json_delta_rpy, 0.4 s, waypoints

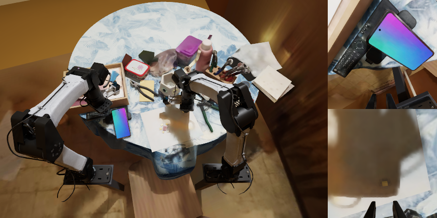R 312 -143 42, 0 -4 -100, 99 -11 0, 24. L 255 245 132, -2 1 -100, -61 -79 1, 14. Camera -127 -16 857, 48 -1 -88, -1 -100 1

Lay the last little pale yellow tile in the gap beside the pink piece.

{"right": {"position": {"x": 3.6, "y": 6.7, "z": -17.7}, "rotation": {"roll": 2.0, "pitch": 0.3, "yaw": 10.2}}, "left": {"position": {"x": -0.2, "y": 0.1, "z": -0.2}, "rotation": {"roll": 0.0, "pitch": 0.0, "yaw": -0.1}}}
